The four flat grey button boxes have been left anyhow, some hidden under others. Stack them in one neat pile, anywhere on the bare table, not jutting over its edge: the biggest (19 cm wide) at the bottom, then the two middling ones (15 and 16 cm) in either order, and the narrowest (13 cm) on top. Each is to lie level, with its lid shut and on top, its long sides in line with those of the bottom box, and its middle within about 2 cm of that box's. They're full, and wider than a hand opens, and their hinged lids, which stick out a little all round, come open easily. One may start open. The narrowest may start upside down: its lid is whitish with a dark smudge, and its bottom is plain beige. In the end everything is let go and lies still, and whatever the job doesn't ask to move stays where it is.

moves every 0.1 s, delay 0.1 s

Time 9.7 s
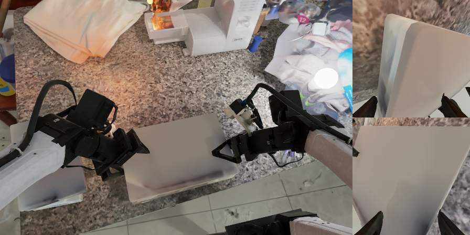C563 R541652305430571507563557553070 L487652296558581504569449552080

R485464498502495511500 L525441504507506483500
R485468497501495512500 L524446504506506484500
R485473497502495512500 L524452504506506483500
R485476497502495512500 L525456504507506483500
R485478497502495512500 L525458504507506483500
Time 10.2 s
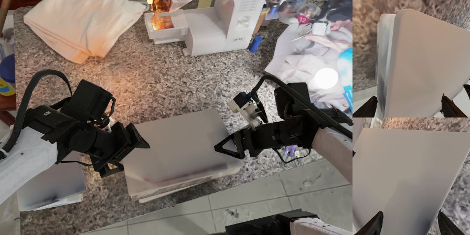C563 R541646305431572508564556553070 L487645296558581504568448551080

R485479497502495512500 L525458504507506483500
R485479498502495512500 L525459504507506483500
R485479497502495512500 L525458504507506483500
R485479497502495512500 L525459504507506483500
R485479497502495512500 L525459504507506483500
R484483499499495512500 L524464506505506484500
R483488501496494512500 L523470509504506484500
R477486512495492514500 L524472519503506482500
R472483521495490516500 L524475527502507480500
R469481529497490516500 L523477537502507480500
R467480532498489517500 L522477539503508480500
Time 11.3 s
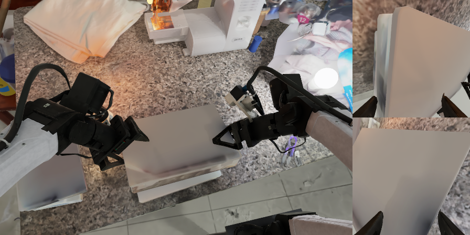C563 R540647312431572504564559550070 L486645301560580505567447553080

R467481525498489517500 L523476532504508480500
R466482525498489517500 L523475533505508481500
R464482525498489516500 L523474534505508481500
R465483522499489516500 L524473532505508481500
R462482522499489516500 L524473532505509481500
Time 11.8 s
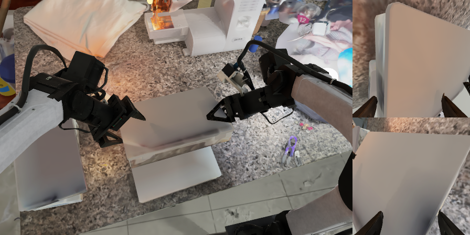C563 R537648328430571501562560551070 L483646316561579507564446554080

R461483523499489516500 L526472533504509481500
R461483520500489515500 L527472530505509481500
R461484521500489515500 L527473530505509481500
R460485522499489514500 L526474530504508482500
R461486518500489514500 L527475527504508482500
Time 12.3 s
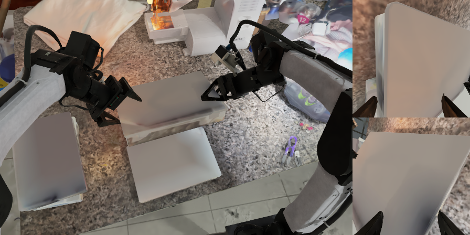C563 R534647343429571499560561552070 L480646330561579508563445555080

R461492515500489513500 L527481524504508482500
R462497512499489512500 L527485522503509483500
R463508506499490512500 L528497515503509483500
R465516496498490512500 L529507506501509483500
R467518486497490512500 L531507498501509483500
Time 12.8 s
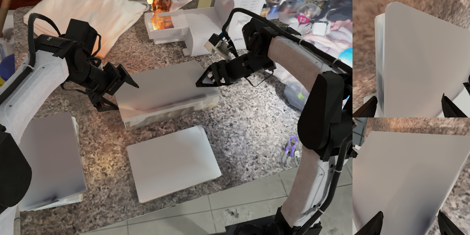C563 R532651354429570498559561553070 L478650341561579510563445555080

R468519481496490512500 L532507494500509483500
R469519478495490511500 L532506491500509483500
R469519477494490511500 L533506490499509483500
R469517477495490512500 L533505490499509483500
R469517477495491512500 L534504489499509483500
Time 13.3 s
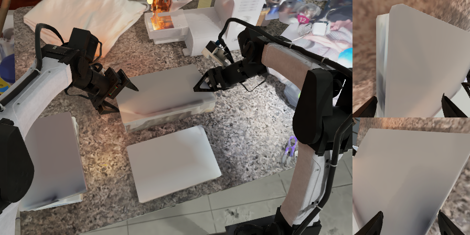C563 R531659356429570498559561554070 L477658343561578511563444554080

R470520476494491511500 L534507488499509484500
R470522475493491510500 L533509487498509484500
R475522476492492507500 L529510487497508487500
R479520477493493506500 L526509487497507488500
R482523477492493504500 L523510488497507489500
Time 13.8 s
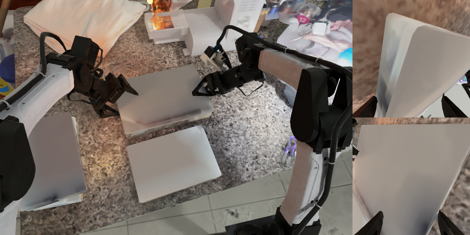C563 R531664356428570499558561554070 L477663343561578511562443554080

R484525477492494502500 L521513487496506491500
R485528477492494501500 L520515487496506492500
R487530477491494500500 L518518487496506493500
R489532477491495499500 L516520487496505494500
R490533478491495498500 L515523488495505495500
R492536478491495498500 L513525487495505496500
